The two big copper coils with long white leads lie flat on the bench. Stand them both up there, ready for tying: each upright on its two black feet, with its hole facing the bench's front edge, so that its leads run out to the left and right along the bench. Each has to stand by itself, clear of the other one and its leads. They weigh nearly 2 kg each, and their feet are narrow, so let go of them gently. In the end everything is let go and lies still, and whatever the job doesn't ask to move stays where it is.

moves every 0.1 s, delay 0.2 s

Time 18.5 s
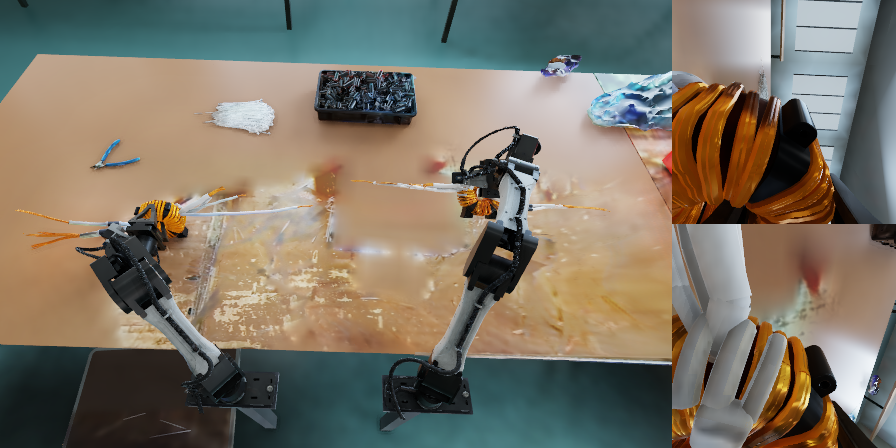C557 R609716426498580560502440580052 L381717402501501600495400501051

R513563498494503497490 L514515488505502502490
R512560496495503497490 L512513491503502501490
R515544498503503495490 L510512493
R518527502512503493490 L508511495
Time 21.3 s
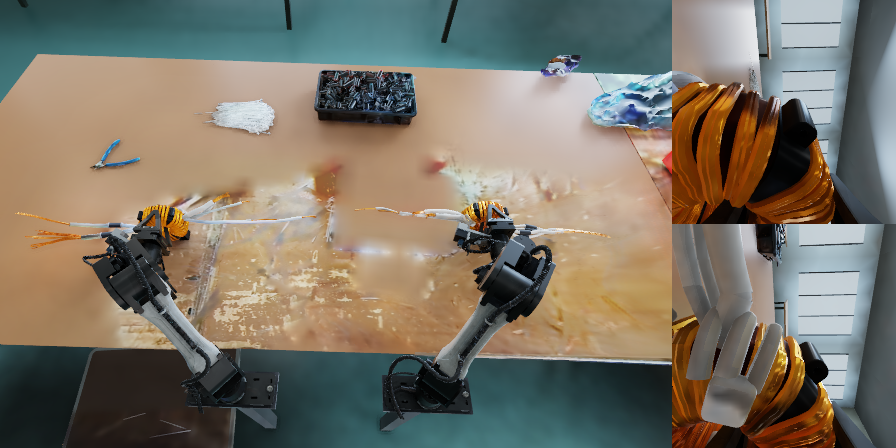C557 R611720404496504600502400505051 L384718398503493600501400493051

R501513486508508500490 L500506500
R501512486508508500490 L500506500
R501513486508508500490 L500506500
R501512487507508500490 L500506500
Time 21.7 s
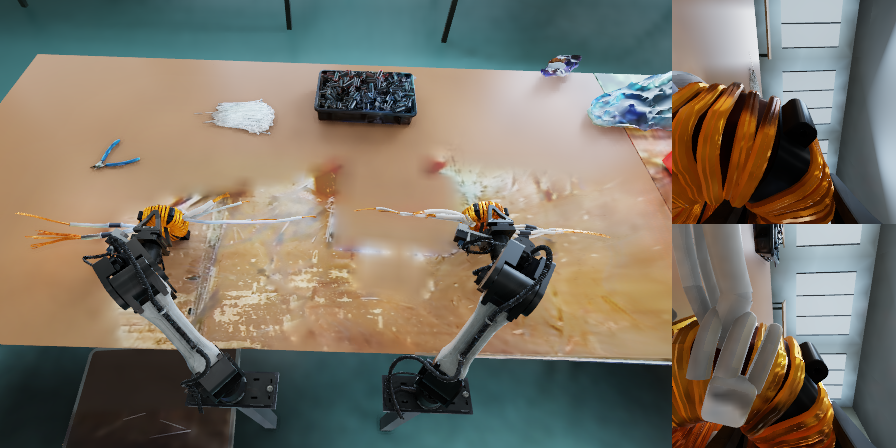C557 R611720403496502600501400503051 L384718398503493600501400493051

R503511489505507500490 L500506500
R504510491504507501490 L500506500
R504509494502506501490 L500506500
R504509495501505501490 L500506500
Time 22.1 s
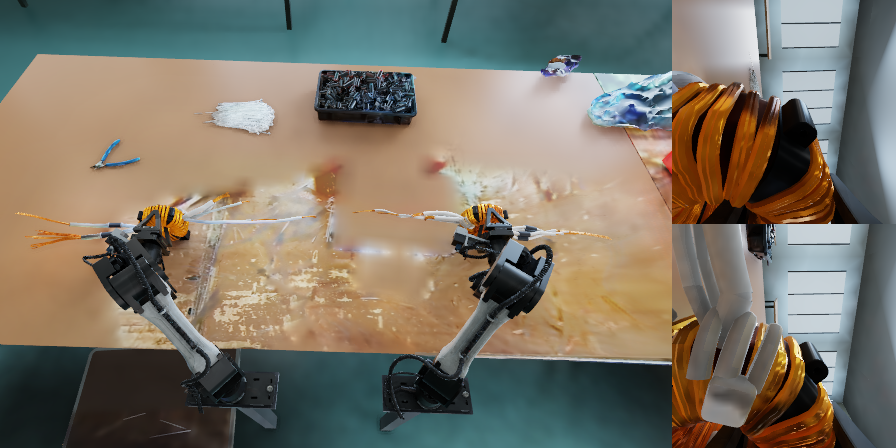C557 R610720401498497600500400497051 L384718398503493600501400493051

R505508496500504501490 L500506500
R504508497499503501490 L500506500
R503508499498502502490 L500506500
R503508499498502502490 L500506500
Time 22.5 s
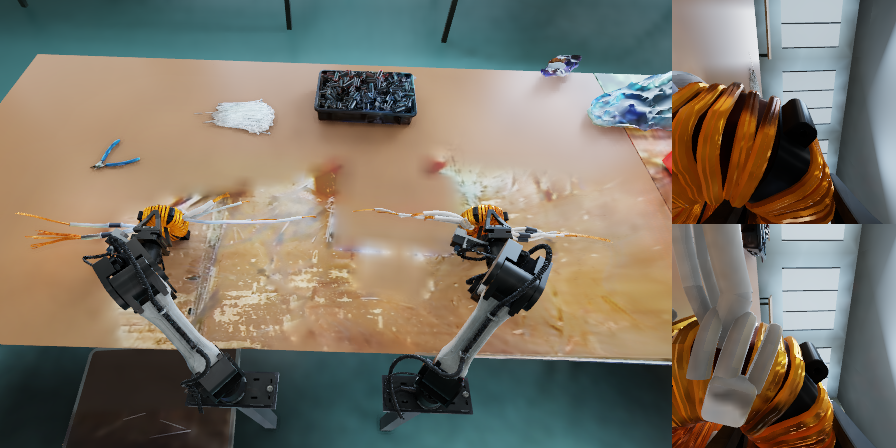C557 R610720401500494600499400494051 L384718398503493600501400493051

R503508499498502502490 L500506500
R502508499497502502490 L500506500
R502508500497501502490 L500506500
R502508500497501502490 L500506500
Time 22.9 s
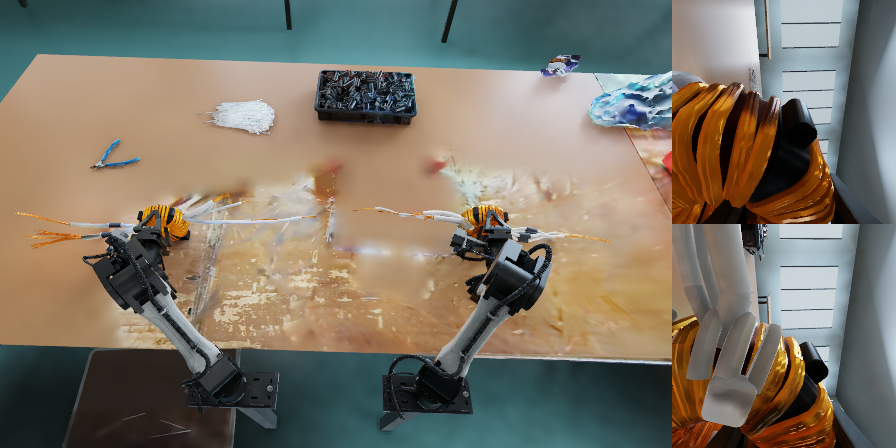C557 R610720401500494600499400494051 L384718398503493600501400493051

R502508500497501502490 L500506500
R502508500497501502490 L500506500
R502508500497501502490 L500506500
R502508500497501502490 L500506500
R502508500497500502490 L500506500
R502508500497500502490 L500506500
R501505502496500501490 L500504501498500499490
R499502505495500500490 L500502502499500500490
R500502506494500500490 L500502502
R500502507493500501490 L500502502
R500501506494500501514 L500502502498500500514
